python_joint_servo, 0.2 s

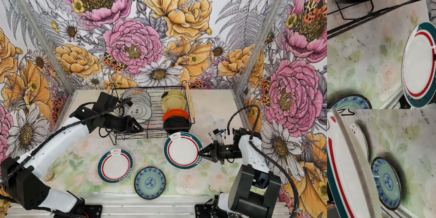R joints -21 78 52 -80 -57 -20, 207 -232 156, 16 84 -52, -9 -52 -85, 4. L joints -28 86 80 -49 37 -27, 279 40 237, 11 -75 -65, -27 -65 71, 33. Camera -128 -66 882, 63 0 -77, 0 -100 0
right.servo_j([-0.362, 1.363, 0.907, -1.393, -1.003, -0.347])
right.gripper.move(0.004)
left.servo_j([-0.490, 1.496, 1.392, -0.852, 0.646, -0.477])
left.gripper.move(0.033)

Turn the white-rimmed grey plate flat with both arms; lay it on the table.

right.servo_j([-0.548, 1.525, 0.804, -1.446, -0.891, -0.696])
right.gripper.move(0.000)
left.servo_j([-0.585, 1.654, 1.551, -0.845, 0.430, -0.051])
left.gripper.move(0.032)
